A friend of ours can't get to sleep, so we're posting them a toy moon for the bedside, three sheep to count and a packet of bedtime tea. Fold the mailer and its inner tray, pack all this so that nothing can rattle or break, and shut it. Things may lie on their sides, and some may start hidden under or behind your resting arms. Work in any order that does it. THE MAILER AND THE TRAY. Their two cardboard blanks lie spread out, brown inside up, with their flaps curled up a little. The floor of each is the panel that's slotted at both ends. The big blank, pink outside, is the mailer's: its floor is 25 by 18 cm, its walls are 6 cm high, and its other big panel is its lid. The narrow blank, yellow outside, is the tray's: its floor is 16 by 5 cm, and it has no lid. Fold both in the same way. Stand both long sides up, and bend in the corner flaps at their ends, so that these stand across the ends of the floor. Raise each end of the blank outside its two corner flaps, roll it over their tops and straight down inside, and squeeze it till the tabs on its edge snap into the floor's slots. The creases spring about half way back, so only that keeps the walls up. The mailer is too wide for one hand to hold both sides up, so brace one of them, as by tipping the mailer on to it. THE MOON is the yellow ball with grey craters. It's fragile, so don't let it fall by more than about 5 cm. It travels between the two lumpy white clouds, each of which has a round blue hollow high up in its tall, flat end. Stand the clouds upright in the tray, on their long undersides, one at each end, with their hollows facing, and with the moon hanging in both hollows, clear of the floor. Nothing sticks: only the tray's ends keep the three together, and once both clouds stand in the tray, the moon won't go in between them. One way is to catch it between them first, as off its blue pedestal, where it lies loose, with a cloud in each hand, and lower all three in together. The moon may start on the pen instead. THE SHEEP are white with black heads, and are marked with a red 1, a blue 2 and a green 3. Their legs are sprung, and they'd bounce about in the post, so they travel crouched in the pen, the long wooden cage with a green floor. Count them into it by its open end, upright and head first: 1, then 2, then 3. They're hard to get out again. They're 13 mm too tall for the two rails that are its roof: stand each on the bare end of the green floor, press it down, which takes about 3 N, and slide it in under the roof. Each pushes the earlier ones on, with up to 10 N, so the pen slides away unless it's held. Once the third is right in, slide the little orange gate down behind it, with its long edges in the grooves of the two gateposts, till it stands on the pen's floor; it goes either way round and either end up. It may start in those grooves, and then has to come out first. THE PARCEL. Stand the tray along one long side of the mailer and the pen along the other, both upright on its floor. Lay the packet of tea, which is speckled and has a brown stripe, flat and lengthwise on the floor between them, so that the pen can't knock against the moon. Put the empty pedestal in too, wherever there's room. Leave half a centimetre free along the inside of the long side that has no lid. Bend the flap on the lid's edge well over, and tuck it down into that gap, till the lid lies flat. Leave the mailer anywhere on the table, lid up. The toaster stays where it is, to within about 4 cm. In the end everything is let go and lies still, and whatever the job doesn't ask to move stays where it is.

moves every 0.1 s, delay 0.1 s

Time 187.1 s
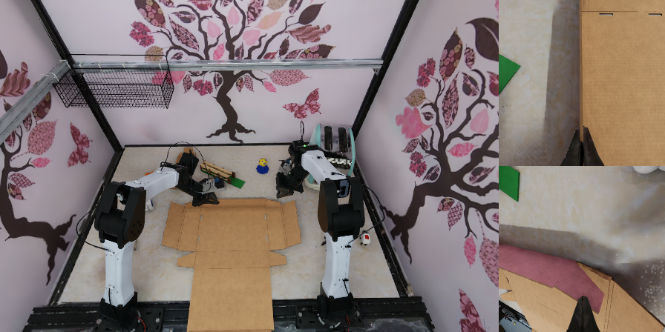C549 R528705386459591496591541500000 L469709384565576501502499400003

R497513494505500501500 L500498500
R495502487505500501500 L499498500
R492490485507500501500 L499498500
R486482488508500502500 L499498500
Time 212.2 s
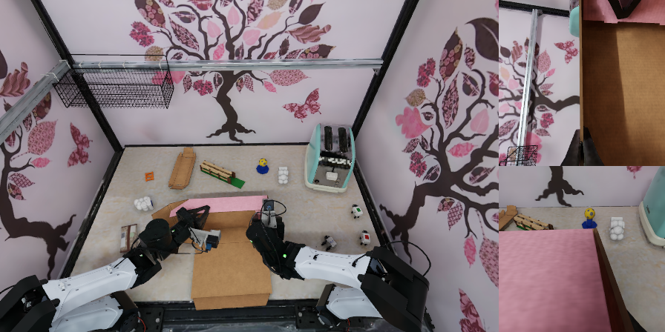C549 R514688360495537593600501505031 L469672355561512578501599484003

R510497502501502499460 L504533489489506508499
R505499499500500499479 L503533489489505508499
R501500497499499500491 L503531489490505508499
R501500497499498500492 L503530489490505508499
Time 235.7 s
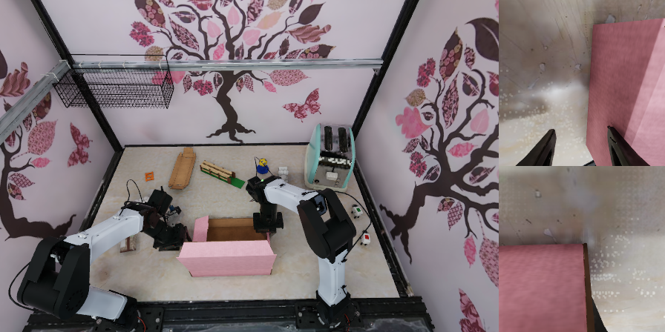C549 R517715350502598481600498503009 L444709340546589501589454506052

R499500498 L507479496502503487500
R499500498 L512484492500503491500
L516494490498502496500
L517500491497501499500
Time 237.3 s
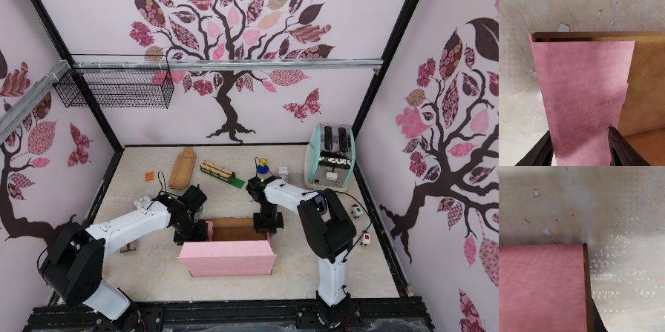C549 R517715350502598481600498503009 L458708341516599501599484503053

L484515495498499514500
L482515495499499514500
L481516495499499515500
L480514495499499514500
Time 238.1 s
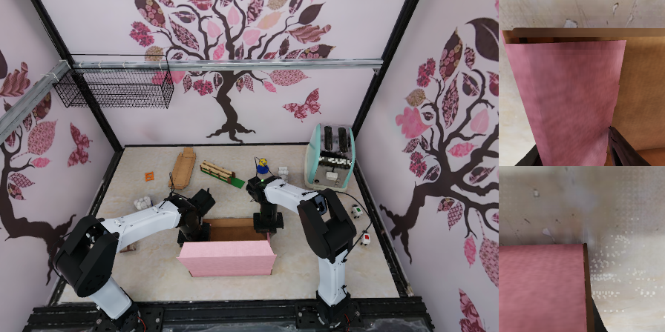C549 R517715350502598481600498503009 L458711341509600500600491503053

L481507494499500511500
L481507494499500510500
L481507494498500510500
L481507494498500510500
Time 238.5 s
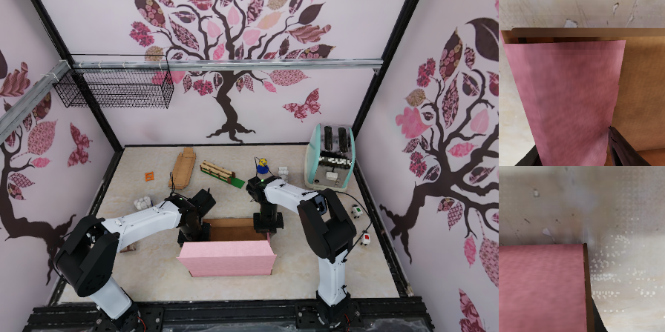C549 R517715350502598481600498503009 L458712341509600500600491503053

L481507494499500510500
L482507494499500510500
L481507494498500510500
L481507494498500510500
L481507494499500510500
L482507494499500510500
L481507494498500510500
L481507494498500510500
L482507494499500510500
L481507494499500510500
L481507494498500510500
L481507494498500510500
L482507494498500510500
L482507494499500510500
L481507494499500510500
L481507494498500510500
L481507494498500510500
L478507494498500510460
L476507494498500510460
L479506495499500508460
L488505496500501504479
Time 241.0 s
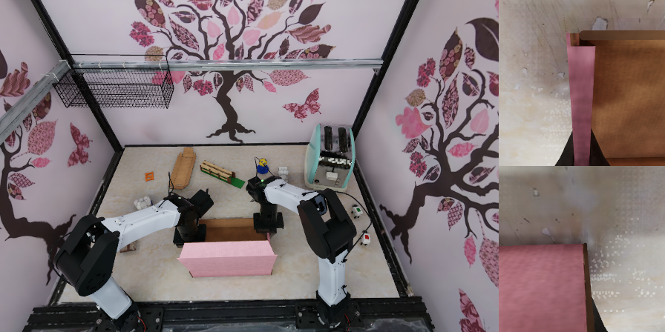C549 R517715350503598481600498503009 L452712341501600500600499504009

L495505496
L496505496
L496505496
L495505496
L495505496
L495505496
L495505496
L496505496
L496505496
L496505497
L496505497
R499500499500500500518 L498502498
R499500499500500500518 L499499501
R499485502499500500515 L499499501
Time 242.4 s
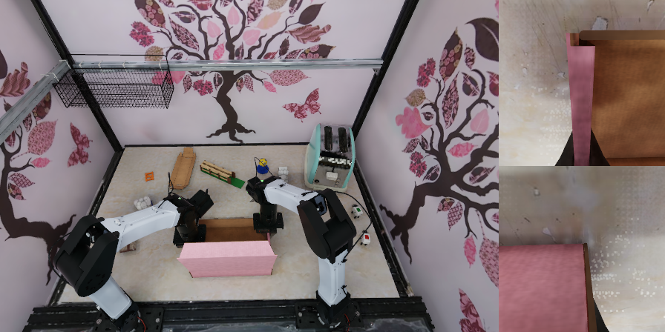C549 R516715349503598481600497504024 L453712341502600500600498504009

R501469509 L498499500
R502461512 L496499499
R501462511504497504500 L495499499
R499466509508493508500 L493500497499501504493
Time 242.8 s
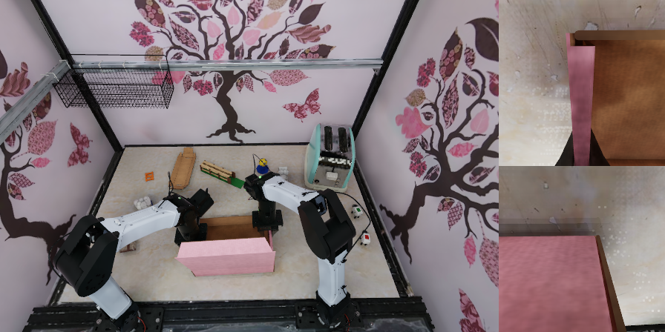C549 R517708350505598481600495505026 L455712342505600501600495505009

R498466507513488512500 L491501496498501504493
R497464507516484515500 L490501495498501505493
R497466506518482517500 L489501495498501505493
R496469507518481517500 L488501495499501506493
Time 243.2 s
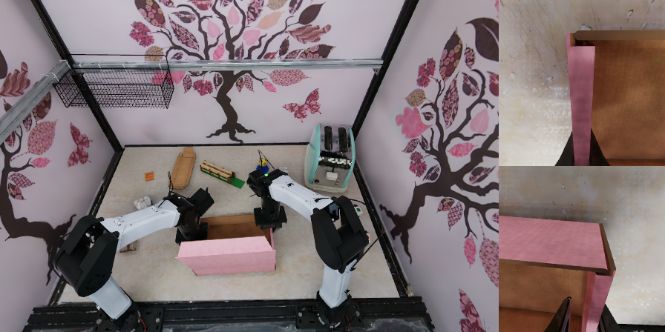C549 R518701350498600492599503516026 L455712342506600501600494505009

R496473506519480517500 L488501495499501506493
R495475506519480517500 L488501495498501506493
R495476506519480517500 L487501495498501507493
R495477507519480516500 L487501495498501507493
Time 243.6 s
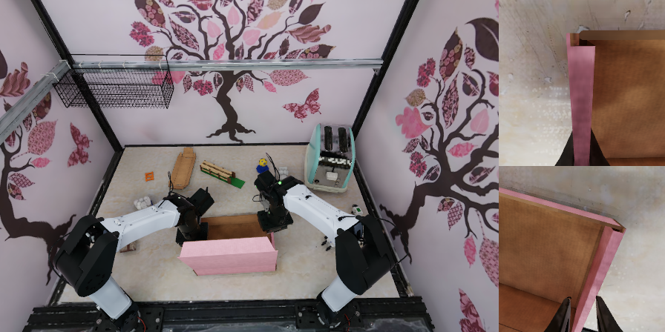C549 R518695346483598505592514537026 L456712342507600501600493505009

R496478508520480516500 L487501495498501507493
R497478508520480515500 L487501495498501507493
R497477508521480515500 L487501495498501507493
R496475508521480516500 L488501496499501506493
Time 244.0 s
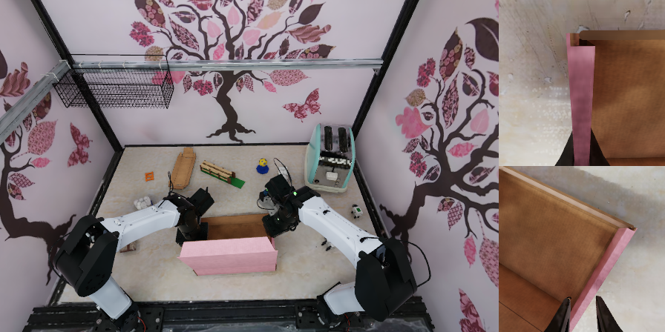C549 R518692345471595514583518553026 L455712342506600501600494504009

R496475507521480516500 L489501496499501505493
R496474507522479516500 L492501497499500504493
R496474506522479515500 L493501498499500503493
R495473505523478515500 L494501498499500503493
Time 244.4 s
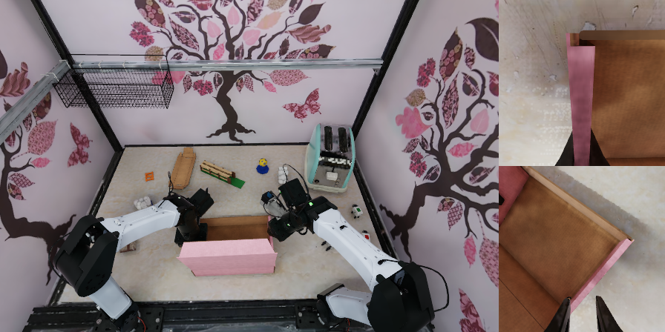C549 R519689344456587521570519569026 L454712341504600500600496504009

R495471502523478515500 L494501498
R495469500523478516500 L495501498
R493468497523478516500 L495501498
R492469495523478516500 L495501498
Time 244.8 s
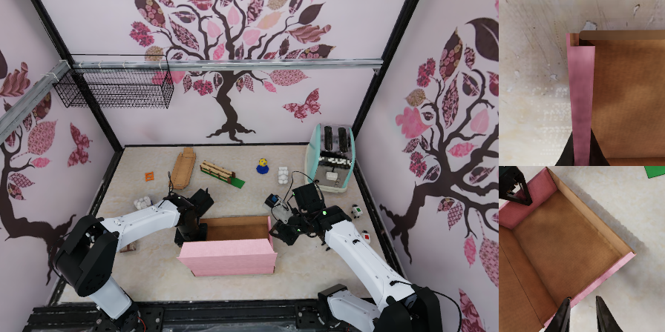C549 R519684342441577525554515583026 L454712341504600500600496504009

R490471492523478515500 L495501498
R489472491523478515500 L495501498
R488474489520482513500 L495501498
R487476488517485512500 L495501499
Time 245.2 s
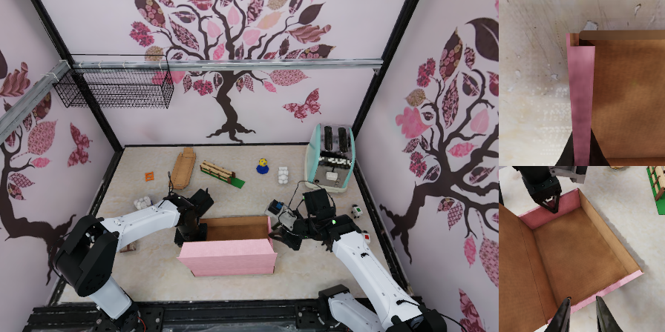C549 R517679337427564523535507593026 L454712341503600500600497504009

R483476481513490509500 L496500499
R480477474510494507500 L498500499
R479477471508497506500 L499500500
R489482475505502504500
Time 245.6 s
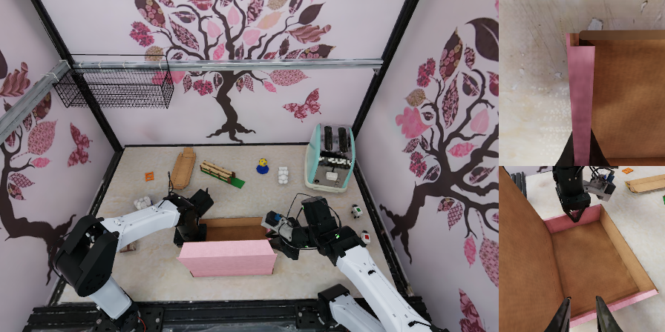C549 R510675325421558518523502597026 L453712341502600500600498504009

R498487479503506503500
R502491482502507502500
R504493483502506502500
R504494487501506501500
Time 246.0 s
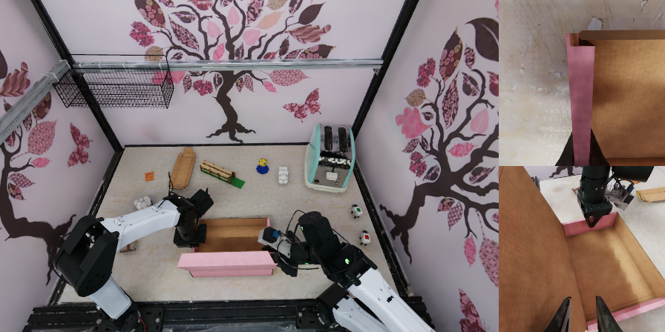C549 R510674315420557520524500597026 L453712341502600499600498502009

R503494495501506501500
R503494497501506501500
R502493498502505502500
R502492497502504502500
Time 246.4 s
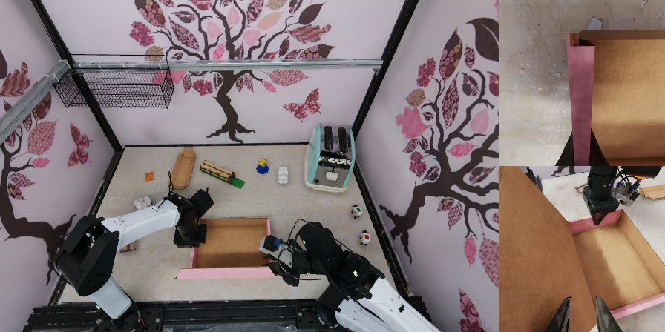C549 R510674312421558520525501597026 L453712341502600499600498502009

R502491497502504503500
R501491498503504503500
R501490497503504503500
R501490498503504503500
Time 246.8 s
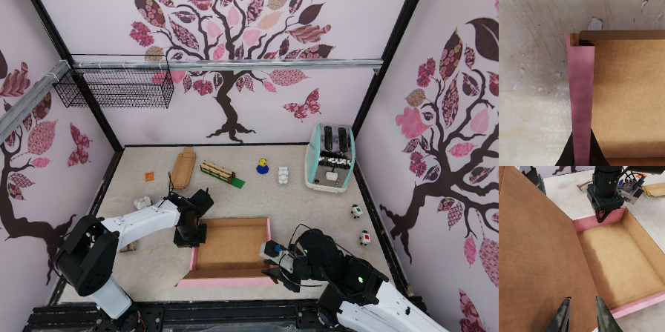C549 R510675309421558520525501597026 L453712341502600499600498503009

R501490502503504503500
R501490505503504504500
R500490507503504504500
R500489506503503504500
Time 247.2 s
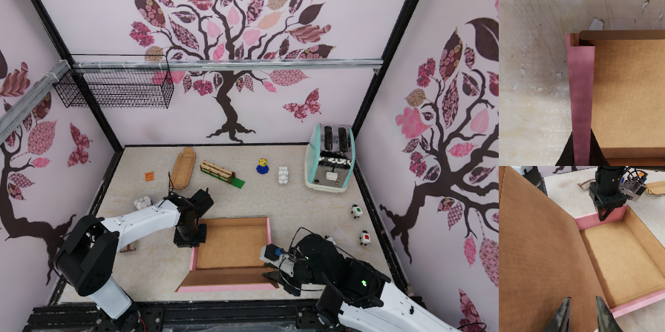C549 R511675308422559521527501596026 L453712341501600500600499504009

R499488506503502504500
R499488506504502504500
R499488505504502504500
R499488505504502504500
R499488505504502504500
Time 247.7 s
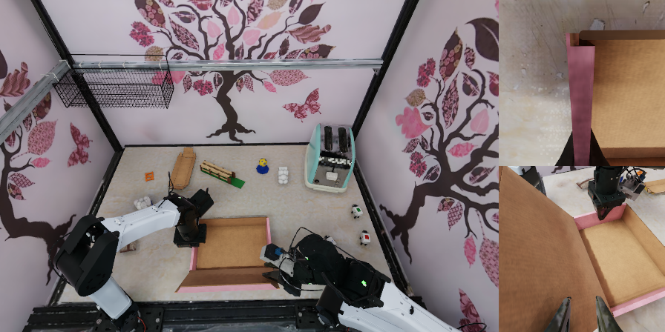C549 R511675308422559521528501596026 L453712341501600500600499504009

R499488505504502504500
R499488505504501504500
R499488505504501504500
R499488505504501504500
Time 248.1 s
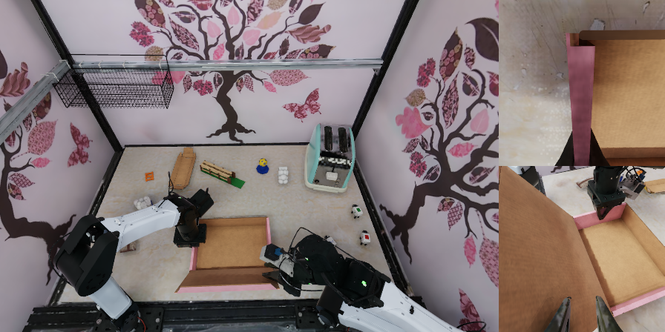C549 R511675308422559521528501596026 L453712341501600500600499504009

R499488505503501504500
R499487505504501504500
R498487504504501504500
R498487504504501505500
R499487506504501505500
R499487506504501505500
R498487505504501505500
R498487504504500504500
R498487504504500504500
R498487505504501504500
R498487504504501504500
R498487505504501505500
R498487505504501505500
R498487506504501505500
R498487505504501505500
R502488519504504503540 L500500500500500500540
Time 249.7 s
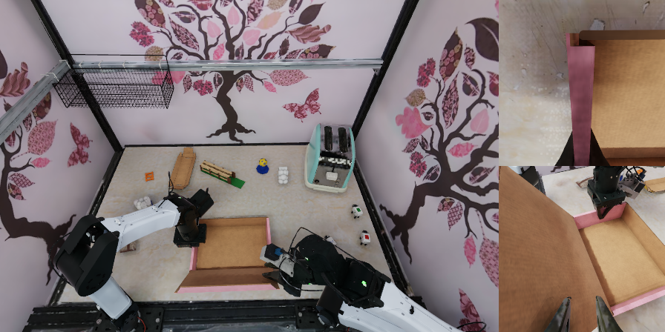C549 R511675308423559522528502596032 L453712341501600500600499504012

R507490534504507502540 L500500500500500500540
R510491545504509501534 L500501499500500500540
R504489530504502502514 L499501499500500500522
R502484527506499503505 L499501499500500500509
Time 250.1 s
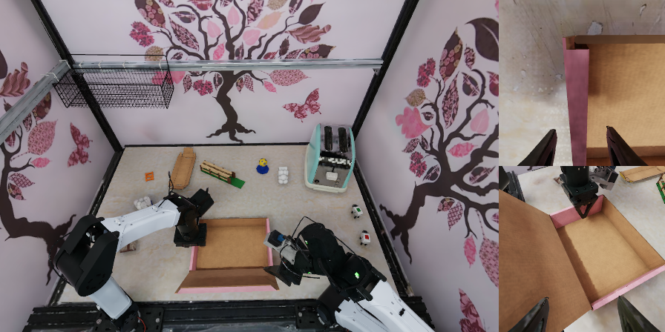C549 R516679320429564530543504590071 L453712341502600500600498503056

R502480531508500503500 L498501498
R506480543508504503500 L498501498
R503480533509502503500 L498501497
R502479536510502503500 L498487497
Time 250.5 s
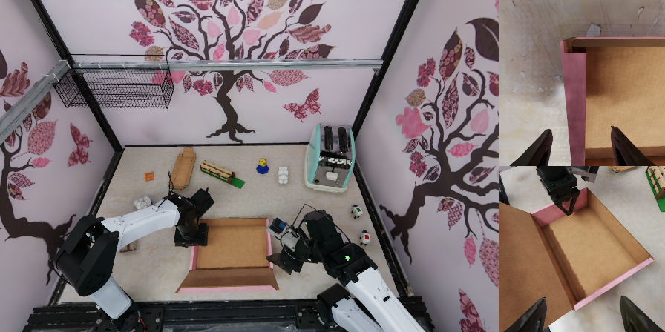C549 R518681328432567532548506588072 L453712342502600501600498503058

R502477541511503503500 L498474497
R504477550510506502500 L498462497
R500480555510506502500 L494456497
R496480556511504502500 L489456495
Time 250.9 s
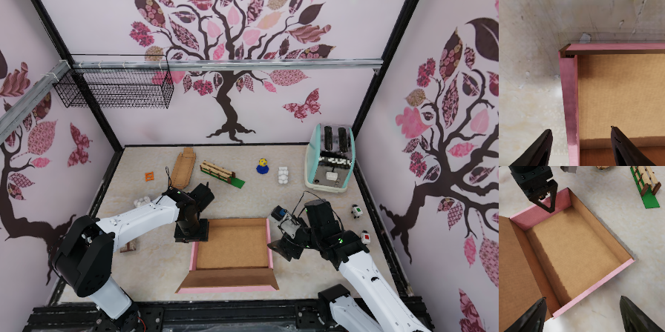C549 R520682338435568534552507585072 L455703344504600503600496503058

R494478554512503502500 L486461494497500503500
R489478556512502502500 L477472502498498504500
R485477556513501502500 L471482510501497504500
R482479557513500502500 L468488516503496504500
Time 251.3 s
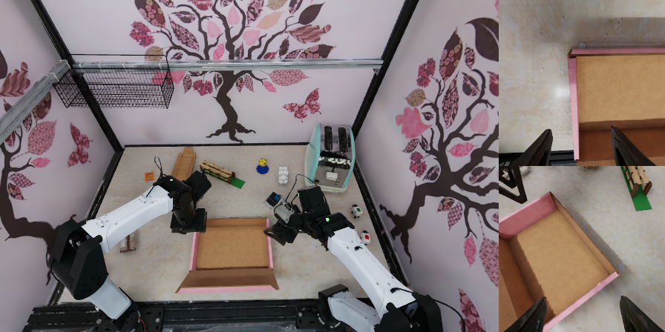C549 R516683351437569534554507584072 L452693347504600503600496504058

R479480556512500502500 L466491523505497504500
R477480555512500502500 L466492529508497504500
R476480556511500503500 L465494534509497504500
R484479543511501503500 L476497524507499504500
